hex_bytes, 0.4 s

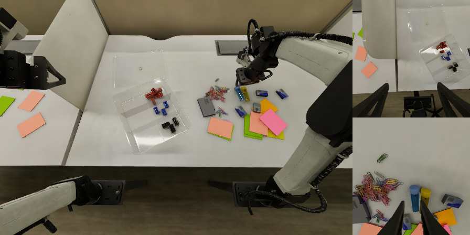R 297 491 393, -1 98 19, 98 -2 17, 31. L -340 257 222, 3 89 46, 100 -1 -4, 94. Camera 554, -1 91 41, 100 1 0

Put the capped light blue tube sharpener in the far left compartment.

7F58128268128007FFAA2800800800800800800000
